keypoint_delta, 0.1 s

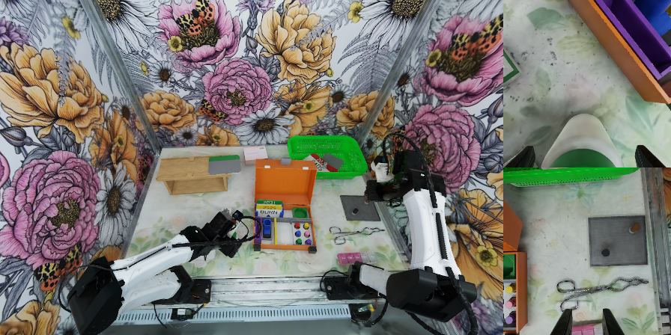R 423 632 415, 3 89 46, 100 0 -6, 25. L -75 812 324, 32 86 39, 78 -1 -63, 79. Camera 881, 0 76 65, 100 0 0

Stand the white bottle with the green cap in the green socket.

R500500500495500500504500499 L500500500497500503504500497
